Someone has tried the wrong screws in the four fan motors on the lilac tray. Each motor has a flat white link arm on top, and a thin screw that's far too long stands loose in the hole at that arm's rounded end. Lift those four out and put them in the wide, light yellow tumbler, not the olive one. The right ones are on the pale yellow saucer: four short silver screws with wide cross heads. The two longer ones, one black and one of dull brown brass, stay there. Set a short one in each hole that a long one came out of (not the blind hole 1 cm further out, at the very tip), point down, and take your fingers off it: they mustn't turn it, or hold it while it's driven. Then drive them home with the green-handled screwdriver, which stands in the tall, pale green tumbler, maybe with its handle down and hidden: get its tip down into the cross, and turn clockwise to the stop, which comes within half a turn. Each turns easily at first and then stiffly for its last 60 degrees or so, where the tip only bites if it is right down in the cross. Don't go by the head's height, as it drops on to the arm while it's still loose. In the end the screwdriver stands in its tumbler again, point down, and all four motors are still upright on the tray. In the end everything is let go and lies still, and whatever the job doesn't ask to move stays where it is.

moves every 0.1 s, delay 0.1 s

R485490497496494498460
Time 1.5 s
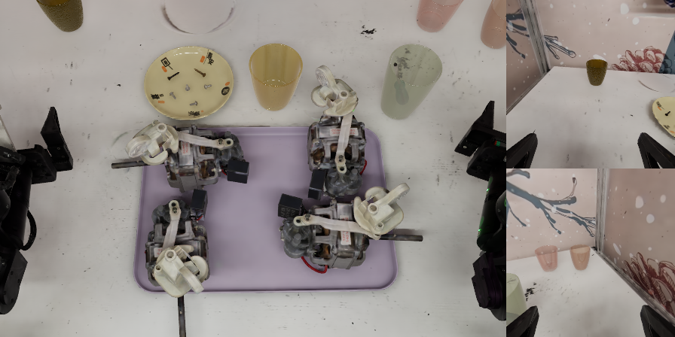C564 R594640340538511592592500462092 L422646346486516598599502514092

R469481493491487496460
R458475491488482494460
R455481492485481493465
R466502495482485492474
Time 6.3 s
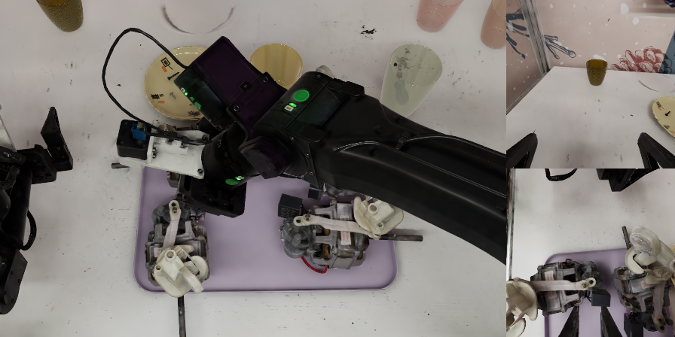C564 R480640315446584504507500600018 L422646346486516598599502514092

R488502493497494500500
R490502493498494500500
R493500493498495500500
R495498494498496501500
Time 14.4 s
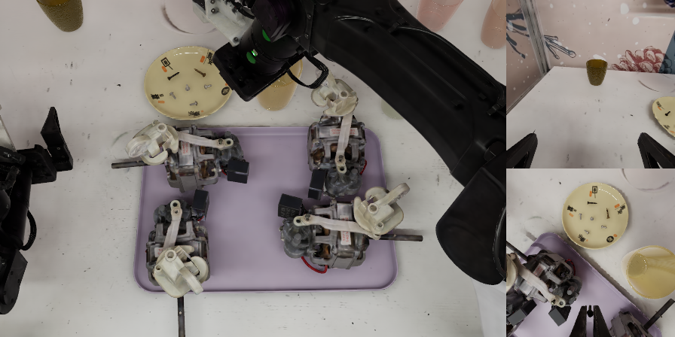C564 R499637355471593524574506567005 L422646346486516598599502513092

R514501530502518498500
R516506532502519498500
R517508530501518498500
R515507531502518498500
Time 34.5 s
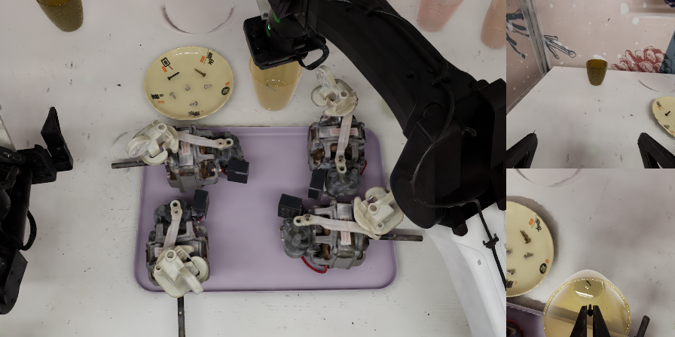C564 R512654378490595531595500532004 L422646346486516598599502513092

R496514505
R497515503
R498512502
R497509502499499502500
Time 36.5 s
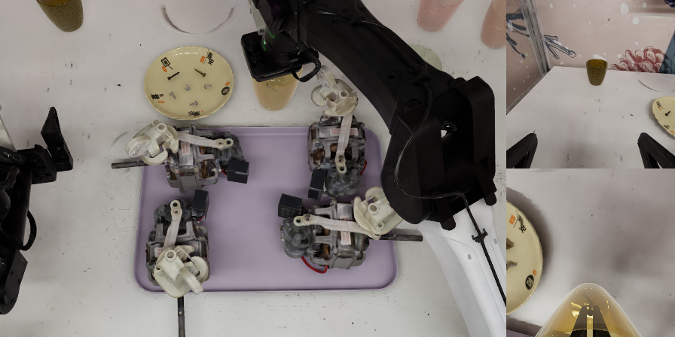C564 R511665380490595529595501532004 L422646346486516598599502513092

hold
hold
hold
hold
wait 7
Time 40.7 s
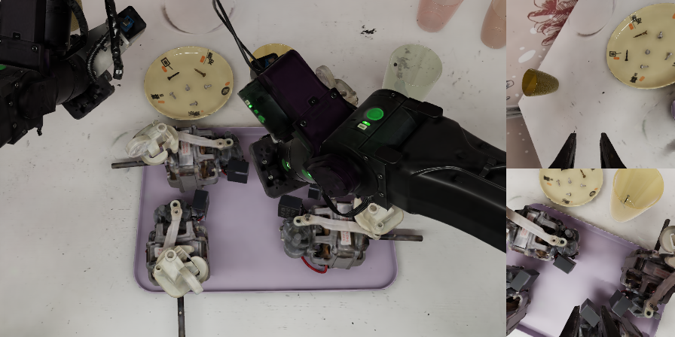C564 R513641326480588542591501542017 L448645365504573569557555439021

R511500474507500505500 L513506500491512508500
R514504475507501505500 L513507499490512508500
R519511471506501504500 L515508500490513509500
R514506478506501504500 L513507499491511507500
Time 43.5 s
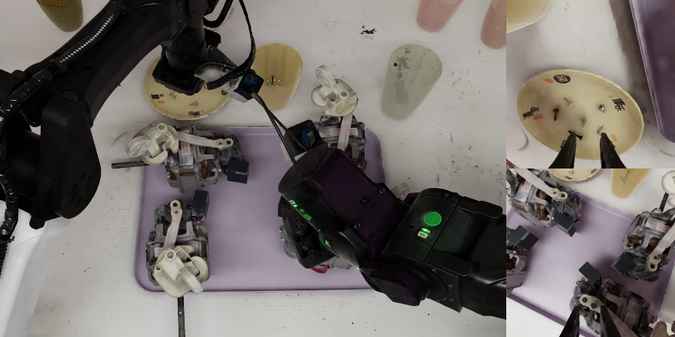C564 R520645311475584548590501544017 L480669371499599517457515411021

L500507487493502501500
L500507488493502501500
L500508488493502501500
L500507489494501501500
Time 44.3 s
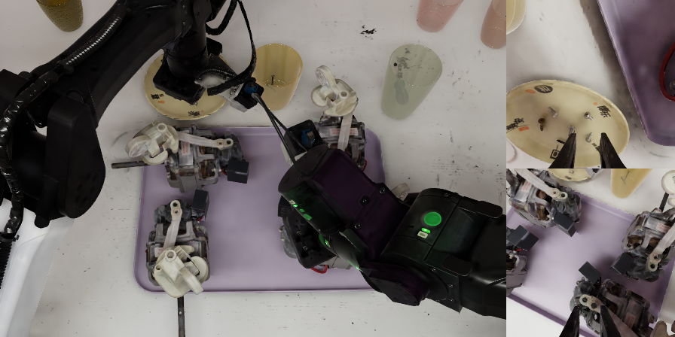C564 R520645311475584548590501544017 L480671367498599510455508411021

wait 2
R502504500 L501504501
R504509500 L502508500
R504511500 L503512501
R501508503 L504514501
R498504505502499503500 L504513503
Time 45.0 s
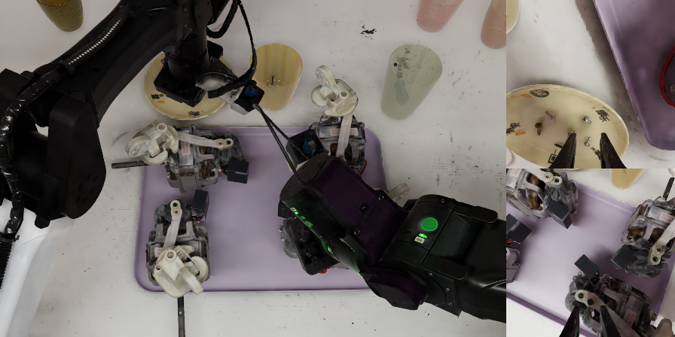C564 R522649310478585547590500544017 L480672367498599510455508411021

R496503506503499504500 L503514502
R497504505502499503500 L501515501
R498504505 L500515500
R498502505 L500512500
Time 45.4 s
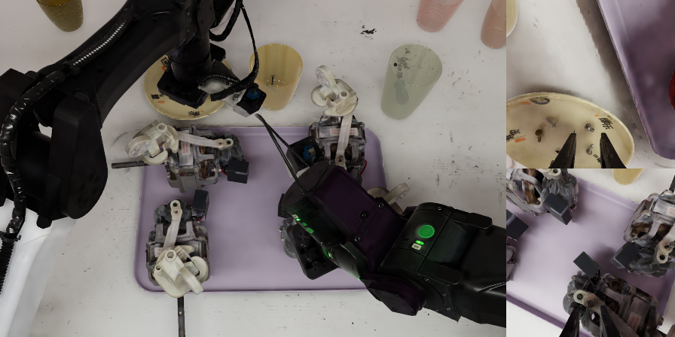C564 R522652310477585547590500545017 L481675367498599510454508411021

R498500505 L500511500
R497498505 L500509501
R498498504 L500508501
R499498504 L500507500
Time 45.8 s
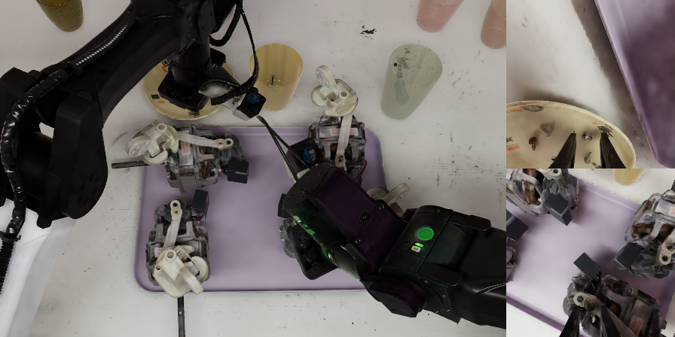C564 R522652310476585548589500545017 L481677367498599510454508411021

R499498504 L500506500
R499499503 L500504500
R499499502 L500503500
L500503500
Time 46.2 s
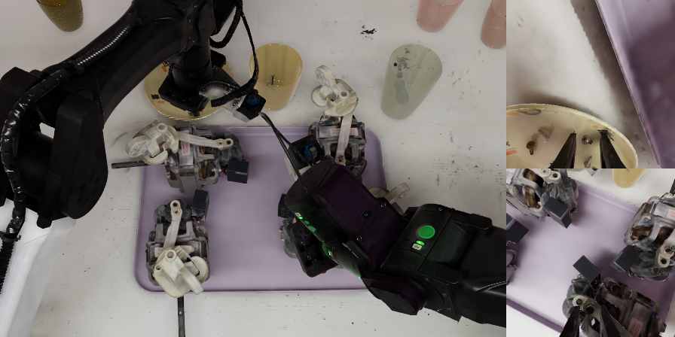C564 R521652311475584548590501545017 L481678367498599510454508411020

L500503500
L500502500
hold
hold
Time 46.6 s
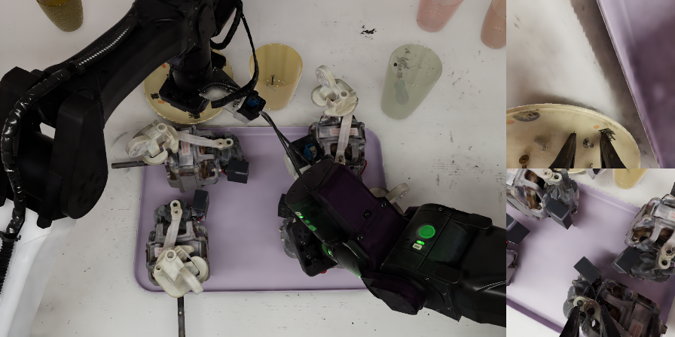C564 R521652311474584548589501545017 L481679367498599510454508411020

hold
hold
hold
hold
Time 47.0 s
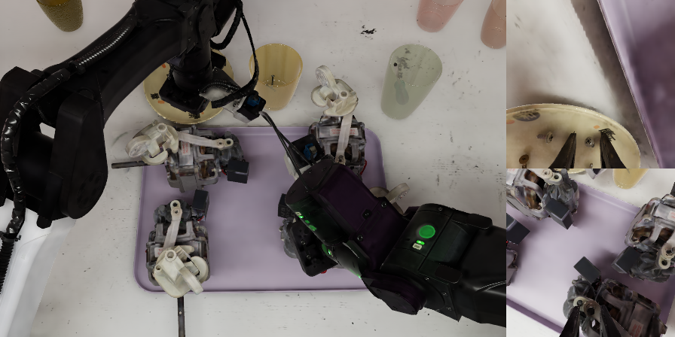C564 R521652311475584548589501545017 L481679367498599510455508411020

hold
hold
hold
R500500500500501499495 L499499499
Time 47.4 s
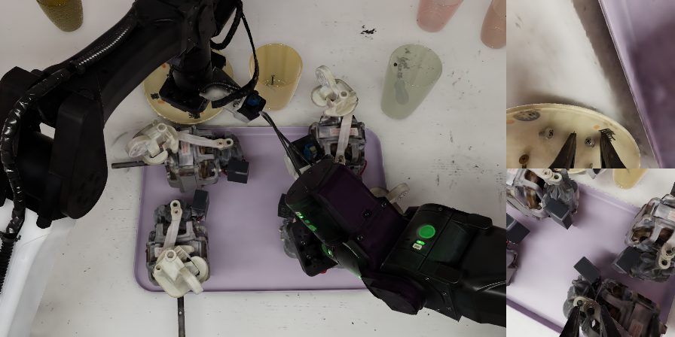C564 R521652311475584548589501545017 L481679367498599510455508411020

R500500500500501499495 L499499498
R500500500500501500494 L498499497500500500495
R500500500500501499495 L498499497500500500495
R500500500500501499495 L498499498499500500494
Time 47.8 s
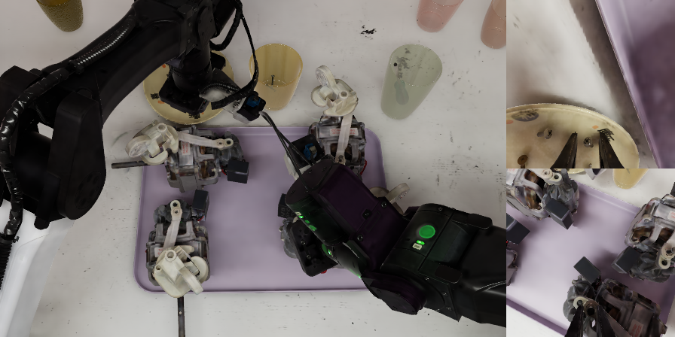C564 R521652311475584548589501545009 L481679367498599511455509411017

R501500501500501499495 L499499499499500500494
R501500501500501500495 L499498499500500500495
L500498501500500500495
L500498501500500500495
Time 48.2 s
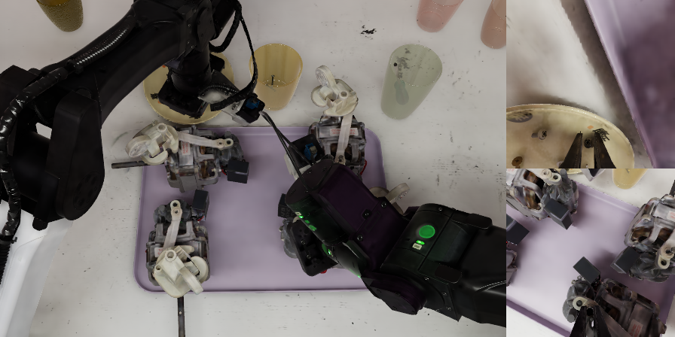C564 R521652311475584548590501544005 L480679366498599510455508411009

R500500500500500500507 L500498502501500500495
L500498502501500500495
L500498502501500500495
L500498502500500500507
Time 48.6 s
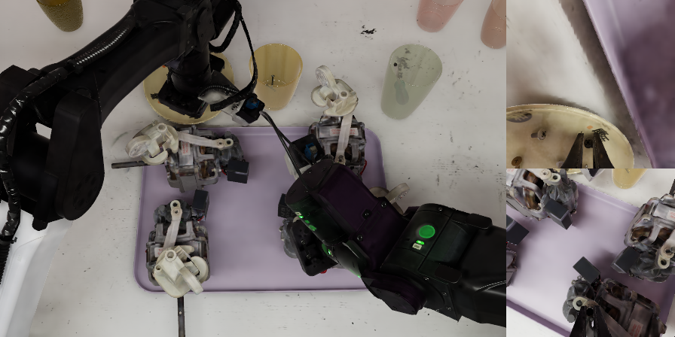C564 R521652311475584548590501544005 L480679366498599510455508411007

L500498502
L500499501
L500502499
L499503499
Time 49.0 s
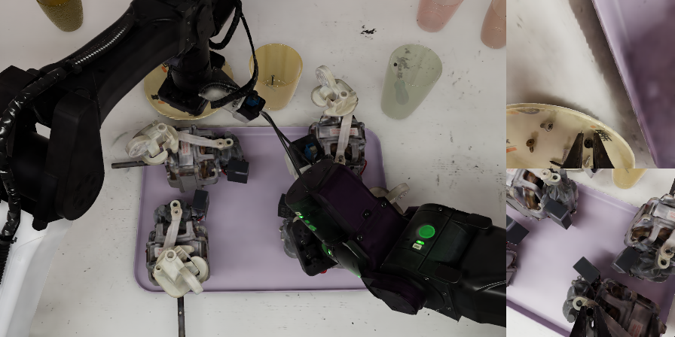C564 R521652311475584548590501544005 L481678367498599511455509411008

L499503499
L499503499
L500502500
hold
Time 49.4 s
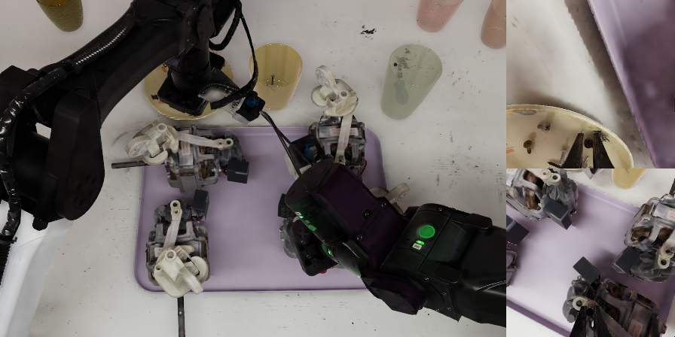C564 R521652311475584548590501544005 L480678366498599510455508411008

hold
hold
hold
L502492500
L504483500
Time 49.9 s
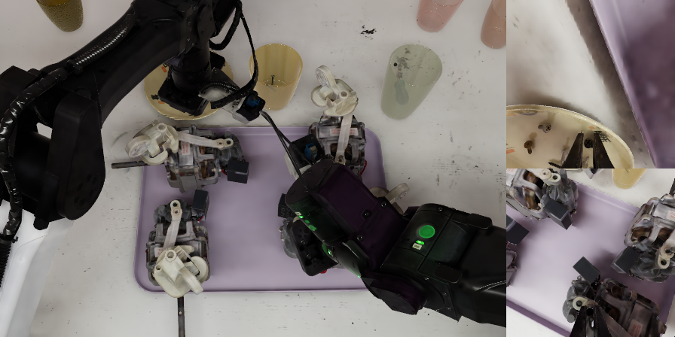C564 R521652311475584548590501544005 L480678366498599510455508411008

L504470496501500498500
R501500500499500499500 L503462490501499496500
R502497499 L498456482501498493500
R502494498 L497443479503498489500
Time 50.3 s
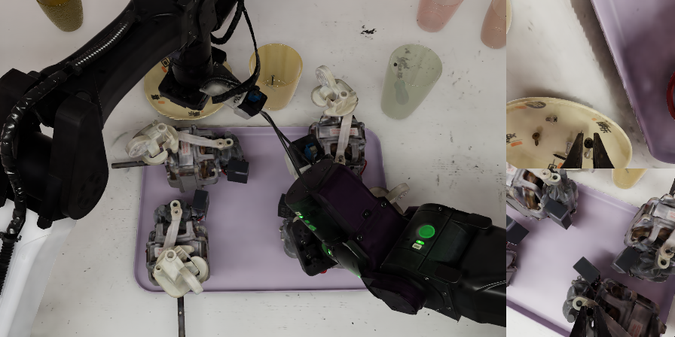C564 R521652311475584548590501544005 L481675366498600509455507411008

R503492497499500498500 L497438482506498488500
R503490498 L498438485508497486500
R504489498 L495445484507497485500
R504489498 L491450480505496484500
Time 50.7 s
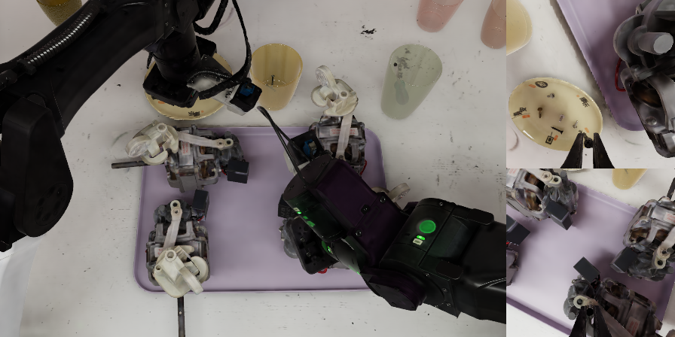C564 R521650311476585548590501544005 L480660358505599511457512411008

R504491498 L493460486505496487500
R504488498 L496458485506496485500
R503485498499500499500 L499457483506496483500
R503481499 L498454476505496481500
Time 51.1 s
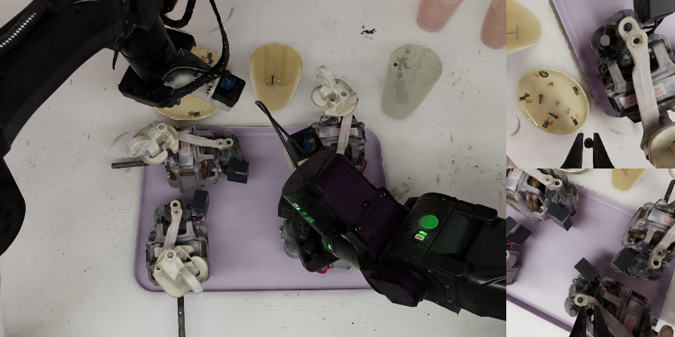C564 R522649311477585547590500544005 L477651352515598512461516409008

R502484499 L500459484506497484500
R495480507499500500500 L505456480507496480500
R489475514 L509455473506496476500
R482472525498500501500 L512458468505496473500
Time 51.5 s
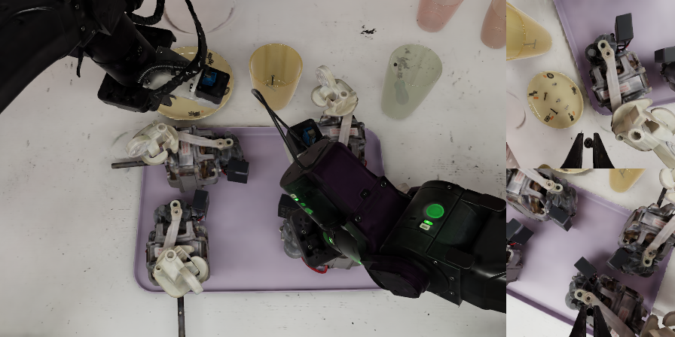C564 R521644312478586546590499544005 L476641345527595514467523408008

R480477531497500500500 L516456472506497473500
R482484530495499499500 L519461477506498474500
R484490531494499499500 L522469479505499475500
R486493532494499499500 L523474479503499476500
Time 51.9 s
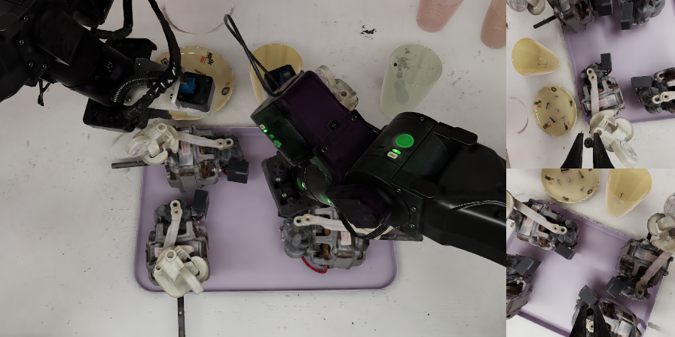C564 R515636323480587545591499541005 L478632335546587517476530408008

R487494535495499499500 L524473479504500475500
R490497522496498500500 L520474487505500480500
R492499523496498500500 L522474486505501480500
R493501526495498500500 L526475485505502479500
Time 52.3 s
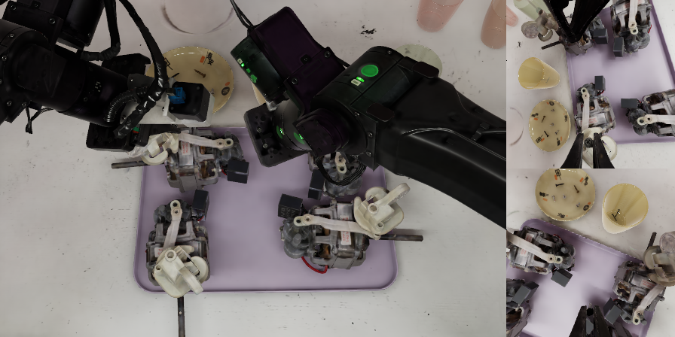C564 R511635335482589543592499539005 L482629329559579517484533407008

R490500537495499500500 L529477479504503477500
R493502527496499500500 L523477485505503481500
R495505524495499500500 L526477488506503480500
R496506526494499499500 L531480488506504479500
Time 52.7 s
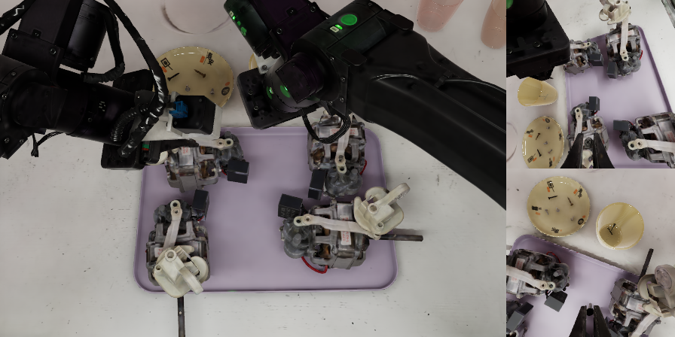C564 R510636346484590540593499537005 L488628323569570516488533407008

R493506536495499500500 L536484483505505478500
R497507526495499500500 L528481488505504481500
R501511523495499500500 L528485491505504482500
R501512524495499500500 L530491490505505483500
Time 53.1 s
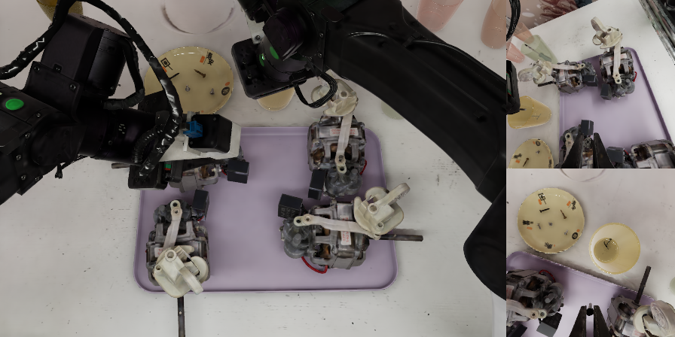C564 R508638357486592538594499535005 L496629319578561513489533406008

R499513535496500501500 L535501484504506483500
R499513526496499500500 L529496487504505486500
R504517524496500500500 L529498493504504486500
R505517524497500500500 L531502497503504486500
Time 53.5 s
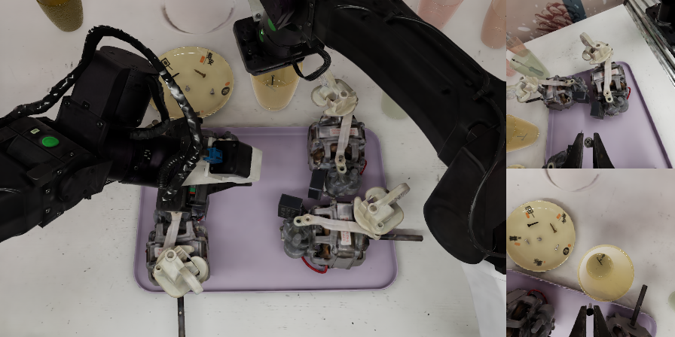C564 R509641368488592536594500533005 L504634314583555508488532406008

R504517531 L535511494502505486500
R502517526498499502500 L530509494502505488500
R503513513497499501500 L526502497503504488500
R500507501497498501500 L523495500505503488500
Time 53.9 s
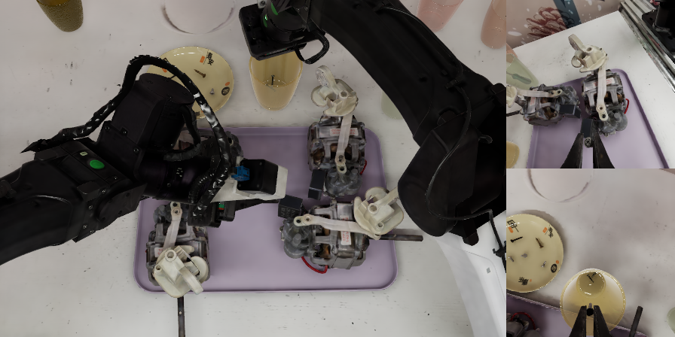C564 R511646378489592537595500531005 L512642311586551503487529405008

R497501497498498502500 L521496498504503489500
R494499497499497502500 L518498496503504491500
R494499498499497502500 L515497497503503492500
R494499498499498502500 L513494497504503492500
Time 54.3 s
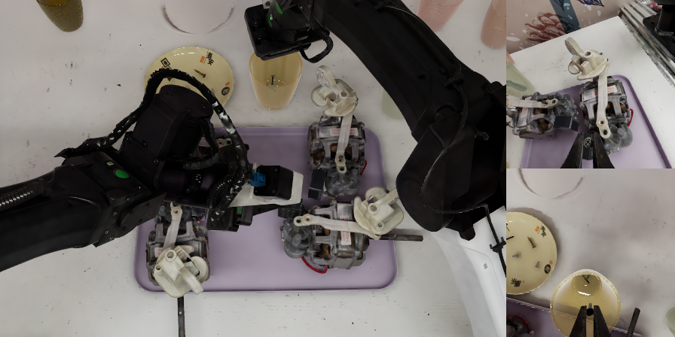C564 R512647378489593535595500531005 L517646311588547502486529405008

R495499498 L511493497504503492500
R496501499 L510493497504503493500
R497503499 L509495497503503493500
R498503499 L509495496503503493500
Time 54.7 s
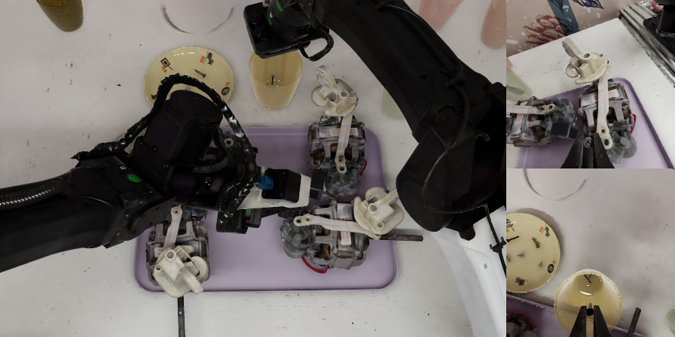C564 R512646378488593535595501532005 L520648311589545501486529405008

R499503499 L508493496503502493500
L506491496503502494500
L504489496503502494500
L503489497503502494500
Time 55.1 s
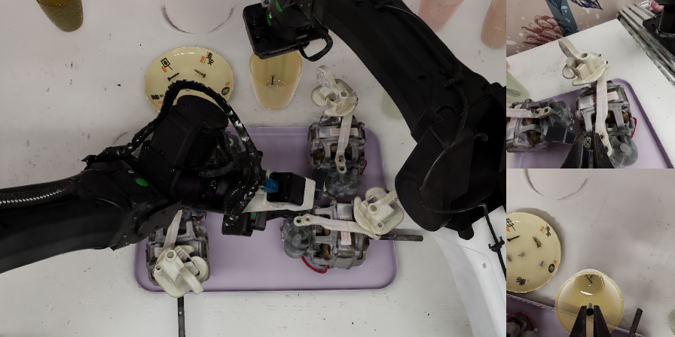C564 R511647378487593535595501532005 L521649311590544500486529405008

L502489497503502495500
L502490497503502495500
L502490497503502496500
L502491498503501496500
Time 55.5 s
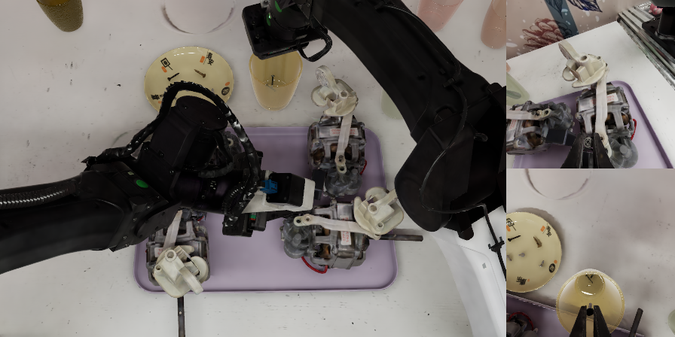C564 R511647378487593534595501532005 L522649310590543499485529406008

L502491499503501497500
L501493500
L500493501
R499498501 L500495501
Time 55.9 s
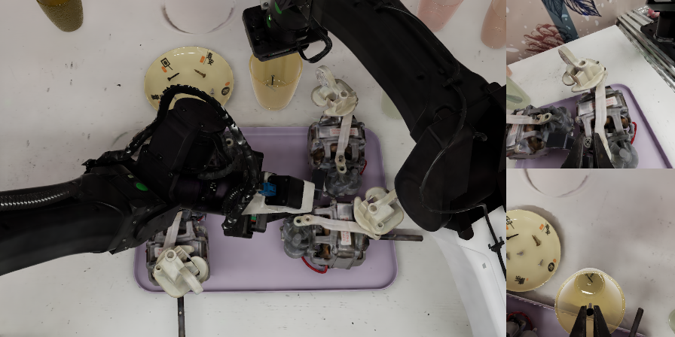C564 R511648378488593534595501532005 L522648310591541499485531406008

R500498501 L499496501
R499498501
R500498501
R500498501
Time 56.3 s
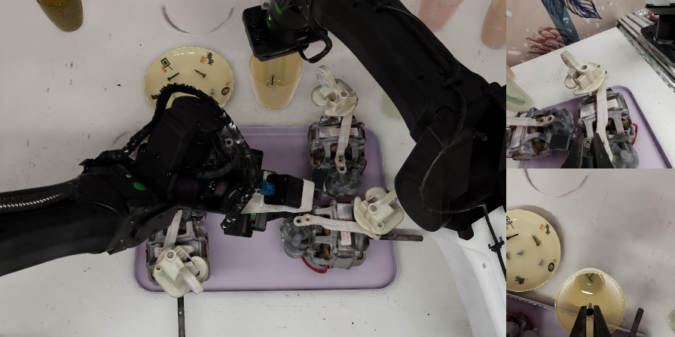C564 R511648378488593534595501532005 L522646310592540499485532407008

R499498501
hold
R500498501
R500498501
R499498501
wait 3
R500502499
R500502499
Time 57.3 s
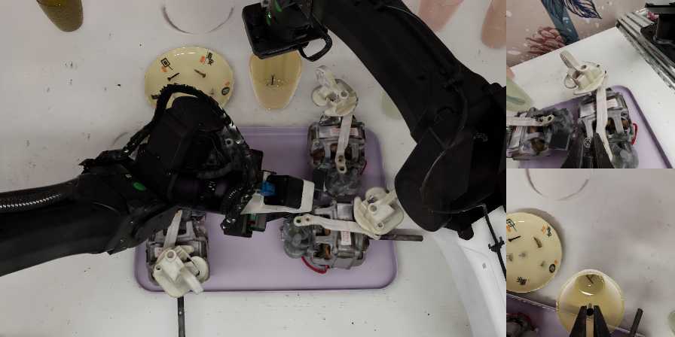C564 R511647378487593535595501532005 L522646310592540499485532407008

R500513501498500499500 L502502498
R499525503497500499500 L503504496
R499523503 L503504497
R499525504497500499500 L503505497
